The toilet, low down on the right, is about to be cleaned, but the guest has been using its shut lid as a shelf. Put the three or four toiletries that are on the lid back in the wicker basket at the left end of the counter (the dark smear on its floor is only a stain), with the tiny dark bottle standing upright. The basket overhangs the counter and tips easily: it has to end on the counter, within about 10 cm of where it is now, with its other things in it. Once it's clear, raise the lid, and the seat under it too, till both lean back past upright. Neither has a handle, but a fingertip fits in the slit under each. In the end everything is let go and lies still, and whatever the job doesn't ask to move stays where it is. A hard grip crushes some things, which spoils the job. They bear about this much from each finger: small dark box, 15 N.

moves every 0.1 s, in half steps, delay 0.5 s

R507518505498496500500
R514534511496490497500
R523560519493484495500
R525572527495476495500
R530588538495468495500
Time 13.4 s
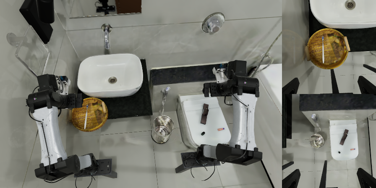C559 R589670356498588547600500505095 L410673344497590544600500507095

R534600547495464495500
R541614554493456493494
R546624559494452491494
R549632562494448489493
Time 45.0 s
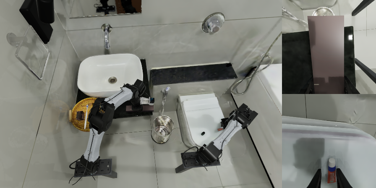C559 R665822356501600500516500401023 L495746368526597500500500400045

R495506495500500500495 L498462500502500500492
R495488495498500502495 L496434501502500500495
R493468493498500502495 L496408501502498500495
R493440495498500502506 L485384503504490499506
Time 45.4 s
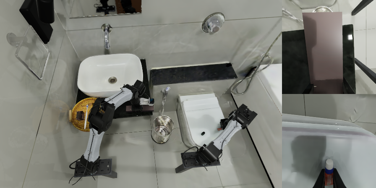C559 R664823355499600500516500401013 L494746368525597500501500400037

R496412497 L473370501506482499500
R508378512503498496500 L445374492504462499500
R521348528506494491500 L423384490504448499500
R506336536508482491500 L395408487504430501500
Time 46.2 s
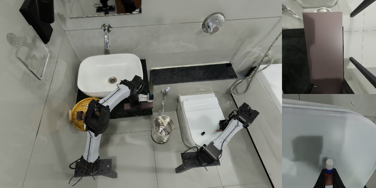C559 R659814351495600497516497401013 L490729366525597503512500401037

R386378532505416497500 L383450496510412500500
R386378532507416495500 L381452496510414500500
R388378532507414495500 L379456496510416500500
R385380527507414497500 L377464495508420501500
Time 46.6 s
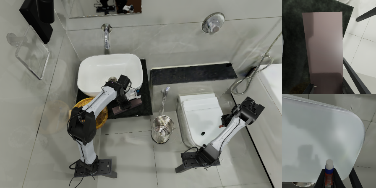C559 R651794354497600498533499406013 L470722361520598509550497413037

R381382525505414497500 L375470493508424501500
R377384518502416498500 L375476493507428503500
R375384513500416498500 L374482491506434503500
R374386509500416498500 L377488493506438503500
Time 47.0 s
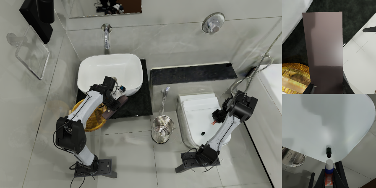C559 R630779358498600498569500427013 L452717359514598517581499442037

R373388503498416500500 L379494496506442503500
R372390499498418500500 L403518498507456503500
R372392499498418500500 L424534506509466504500
R369392504500418498500 L455546514509480506500
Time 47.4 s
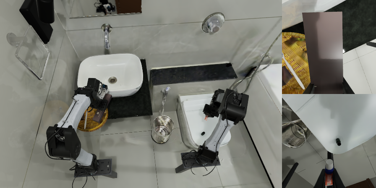C559 R610763363499600499593500463013 L432716357506598521597499476037

R367392506502418498500 L473546524511488506500
R365400501502418498500 L485540528511494506500
R364408497500420498500 L485536526509496504500
R363420495500422498500 L485518524509496504500
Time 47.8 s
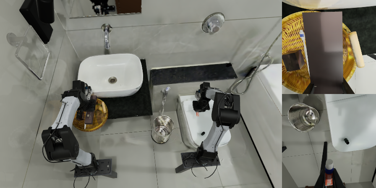C559 R589750366499600498600501505013 L415721355500598520600499502037

R359430494500422498500 L488502522509496504500
R357454490496424497500 L487494516507496505500
R359474484495426495500 L488494512505496505500
R361490482495430495500 L488494508505496505500
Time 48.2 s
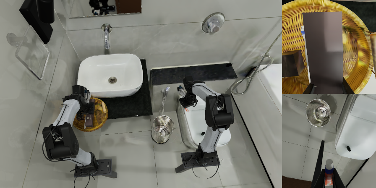C559 R561736369500600500586501551013 L414730356500598521600499505037

R361494482497432495500 L488494508506496503500
R364496487498436498500 L491494506
R370496490498438498500 L493496503
R386502489498444498500 L496496501
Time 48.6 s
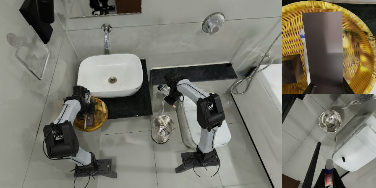C559 R538730370499600501563500577013 L414730357499597523600499505037

R403510488499450496500
R437528486499462496500
R464542487499474496500
R489546492499484496500
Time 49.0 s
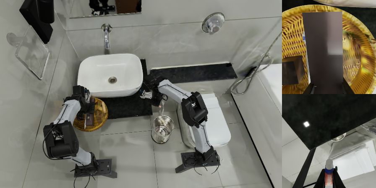C559 R513733370500600500534500594013 L413730358498597524600500507037

R494548499502490498500
R500540502502492500500
R500534502504494501500
R497516506504494501500
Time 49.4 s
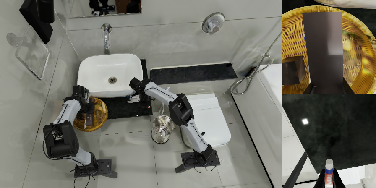C559 R499738368501600499514501599013 L413730358498597524600501507037

R497506504504496501500
R500506502504496501538
R500506502504496501537
R500506502504496501522
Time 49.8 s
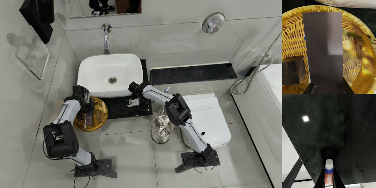C559 R499746367502600498512502599013 L413730358498597525600501507037

R502506502
R502506502
R502506502
R502506502
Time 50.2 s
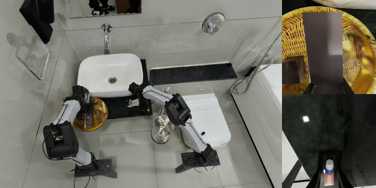C559 R499746367501600498511502599049 L413729358498597525600501507037

R502506502
R502506502
R502506502
R502506502
R502506502
R502506502
R502506502
R502506502
R502506502
R502506502
R502506502
R502506502
R502486502 L496518497
R500468500 L493534497
R502438498 L494550499
R500408500 L495556505
R523382498502504500500 L497556514
R546368494502508500500 L497558514
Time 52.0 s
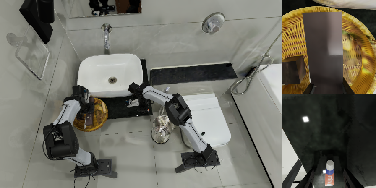C559 R499746367501600498511502599049 L412731357498597524600501508037

R598388488500520500500 L497550514
R636400493502532500500 L497542514
R665424496502542500500 L497528514
R662442506506544503500 L498520512
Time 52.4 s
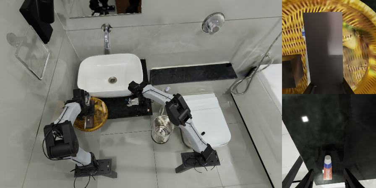C559 R498740369501600499511500599050 L412737356497597524600501509037

R653462508509544506500 L499514508500502502519
R649470507511544506500 L499514504498502502519
R646482503513544506500 L500516502496502501512
R642492502513546505500 L502516502
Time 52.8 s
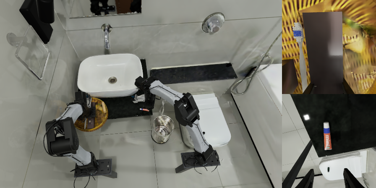C559 R521730367504600495527504596050 L412742356497597525600501509037

R637512495513546505500 L502494502
R633526494514548503500 L501468504
R626544489514548503500 L499436506
R622552490516548501500 L499416506
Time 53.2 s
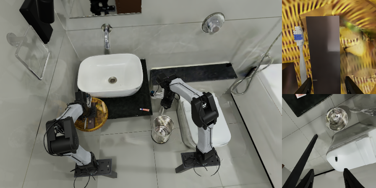C559 R548731366503600493551504586050 L412743357497597525600501509054

R614562491518546501500 L498398502
R609568492518546499500 L497390495
R605576495519546497500 L496384489
R603586495519546497500 L493380484496504499500
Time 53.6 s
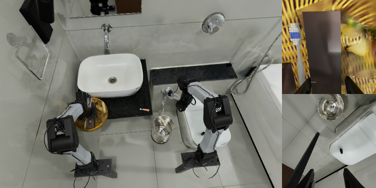C559 R569738362502600491570505571050 L412742357498597523600500509054

R601600490515546497500 L522390480496522499500
R602606486513546496500 L555400478494542499500
R603604493513544494500 L596436475494562499500
R605604495516544493500 L628462479494578497500
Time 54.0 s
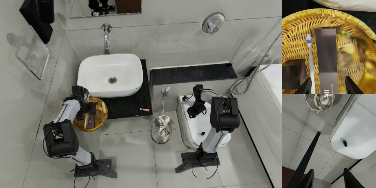C559 R588752355500600492586504550050 L411727360497596526600501508054

R596604499516538493500 L642482482494584497495
R583604501514534492500 L641486487496586497495
R563598510512522492500 L637486495501586496494
R553590522514516492500 L634492501501586496500
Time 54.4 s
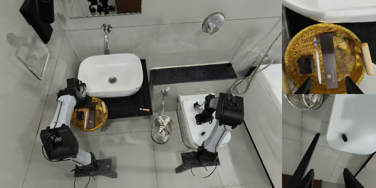C559 R606773347497600493597504523050 L417713360500597526599503489054

R541574530514510490500 L635498499499586496495
R531564530512506492500 L636498499497588495500
R522548526509504494500 L638500499497586495500
R518538524507502495500 L636504499499586496500
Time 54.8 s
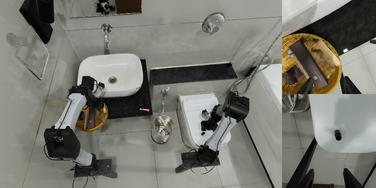C559 R616791341496600493600504506050 L437712359509597522588503452049

R515518519507502495500 L631516498497580495500
R514504515505502497500 L626526499497576495500
R510494512 L615538505497568495495
R508492510 L609546506497560495495
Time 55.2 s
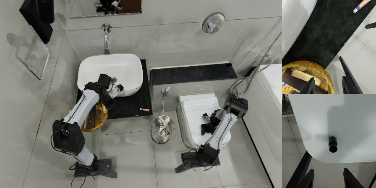C559 R619804343498600496600502503050 L458713360518597516559502419045

R509492508 L596552510497550495500
R507492507 L589554513497544495500
R507494507 L575550514497534493500
R505494505 L565546514499528494500
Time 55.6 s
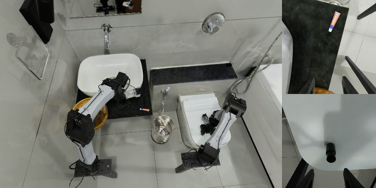C559 R620807344499600498600501503050 L478718363522597508524502403043

R503494505 L553534510499520494500
R502494502 L545524508499516494500
R502494502 L534510502499512494500
R502494502 L525502498497508493500
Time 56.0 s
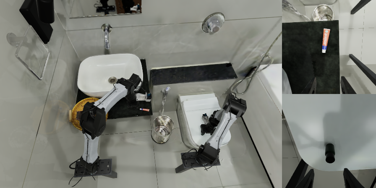C559 R620807345499600498600501503050 L492730366522598501501500400040

R504494503 L520496493497506493500
R503494505 L518494493497506493500
R503494505 L516496493495504493500
R503496505 L516496491495504495500
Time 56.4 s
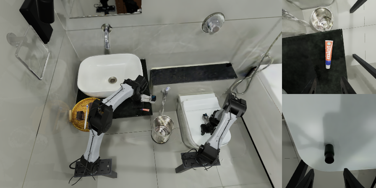C559 R621807345499600498600501502050 L496735368522598500495501400040

R501498504 L514498492497504495500
L508500491
L502502490
L499502494
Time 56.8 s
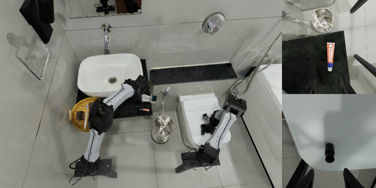C559 R621806345499600498600501502050 L497734368523597500493502400040

L497504495
L496502497
L496502499
hold
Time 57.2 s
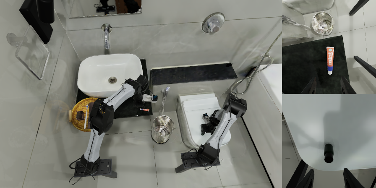C559 R621806345500600498600500502050 L499734367526597499492501400040

hold
hold
R502514502500500500495 L506516499
R501528504500500500495 L513532498
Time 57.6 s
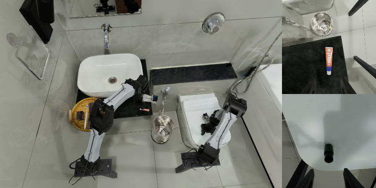C559 R621806345500600498600500502050 L499734367525597499492501400040

R500544502 L513550498
R491562492 L513562498
R486570479 L508560501
R486566479 L507550507
R490554486498500502495 L506538509505498497495
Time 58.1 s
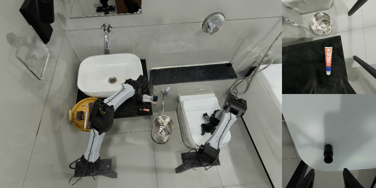C559 R623806348501600500600499502046 L499736366525597498491500400040

R492546490500500500495 L506528511505498497495
R492536488500500500492 L504518509504498499492
R490528486498500502492 L503512507502498498492
R489522484498500502492 L501508504502498498492
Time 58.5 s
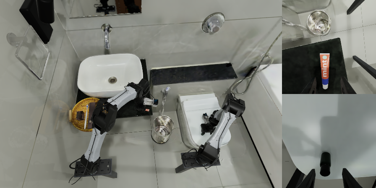C559 R622814347500600499600500502045 L500745365524597496490498401039

R489520484498500502492 L502506502502498500492
R487520481497500504492 L500506502502498500492
R487520481495500503492 L500506500500496500492
R487518481495500503492 L500506500500498500492
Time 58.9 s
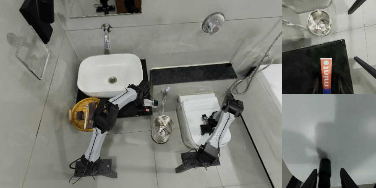C559 R623817348501600500600499502035 L500747366525597497490499400030

R492512488498500502492 L498504500500498500492
R495506493498500502492 L498504498500498502493
R495506493498500502495 L496504497500498502494
R495488493498500502495 L497484495498498502495
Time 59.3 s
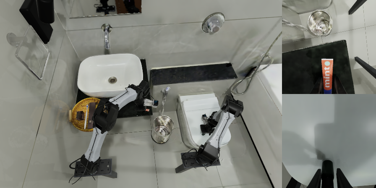C559 R622818347501600500600499502024 L501747366525597498490500400019

R495470493500500502506 L497466495498500502495
R495440493 L494438497500500502506
R500412502 L494412497
R505386517 L485386503504494499500
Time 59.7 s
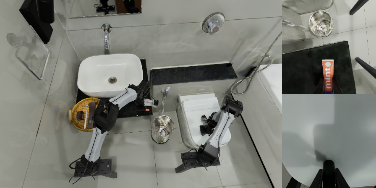C559 R622818346500600499600500502022 L501747367525597498491501400013

R507376528505496497500 L473368505507492497500
R489368526504488499500 L440368503507484497500
R464368518500482500500 L418370503509478496500
R434368518496468501500 L391390504509470496500
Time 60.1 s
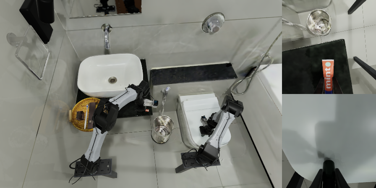C559 R619812343499600497600501502022 L500745365523597495491497400013

R415370521495460503500 L376414497506466499500
R402370523493452503500 L375432495504466499500
R399372520493450503500 L377438495506466499500
R397372516491448502500 L377438495506466499500
